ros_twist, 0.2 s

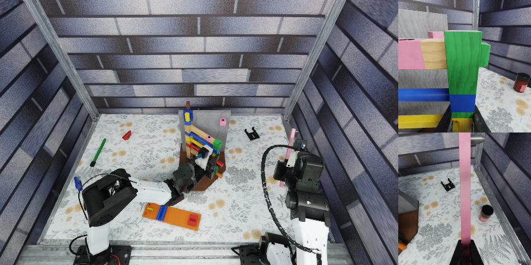R 249 -365 265, 82 -22 -53, -25 -97 0, 10. L 335 -118 184, 76 -65 0, -65 -76 -1, 22. Camera -122 -53 875, 64 0 -77, 0 -100 0

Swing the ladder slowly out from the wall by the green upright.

right_twist: {linear: {x: 0.000, y: 0.000, z: 0.000}, angular: {x: 0.00, y: 0.00, z: 0.00}}
right_gripper: {position: 0.000}
left_twist: {linear: {x: -0.037, y: 0.041, z: -0.001}, angular: {x: 0.01, y: 0.01, z: -0.36}}
left_gripper: {position: 0.020}
